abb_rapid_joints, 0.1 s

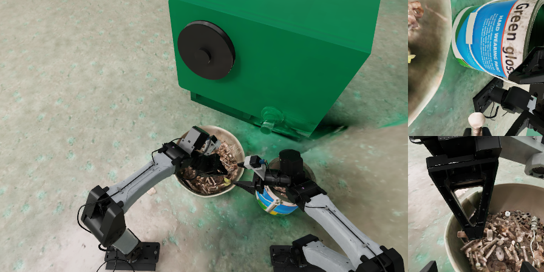R joints 22 63 40 -10 -48 -25, 239 -77 225, 24 90 -36, 96 -26 -2, 70. L joints -38 93 77 -40 40 -41, 247 -25 215, -6 -77 -64, -15 -62 77, 10. Camera -81 43 974, 54 1 -84, 2 -100 0
T_ROB_R: MoveAbsJ [22.2,63.4,40.3,-9.6,-48.2,-24.6], vmax, fine, tool0;
T_ROB_R: g_MoveTo 70.3;
T_ROB_L: MoveAbsJ [-38.4,93.2,77.4,-40.0,39.5,-41.2], vmax, fine, tool0;
T_ROB_L: g_MoveTo 10.0;

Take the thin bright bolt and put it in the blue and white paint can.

T_ROB_R: MoveAbsJ [26.5,66.2,39.7,-2.4,-43.5,-20.9], vmax, fine, tool0;
T_ROB_R: g_MoveTo 70.8;
T_ROB_L: g_MoveTo 0.0;
